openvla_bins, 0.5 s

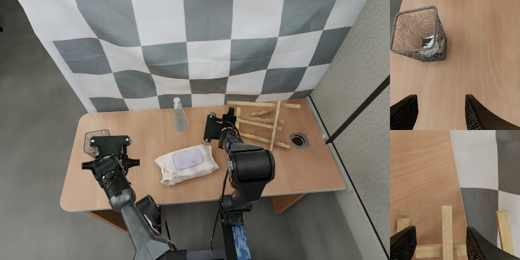R 134 -33 984, 9 -35 93, 14 -92 -36, 47. L -277 106 790, -28 3 96, 96 -3 28, 45. Camera 913, -3 -52 -85

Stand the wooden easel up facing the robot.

129 128 130 128 131 124 117 128 128 128 128 128 128 113
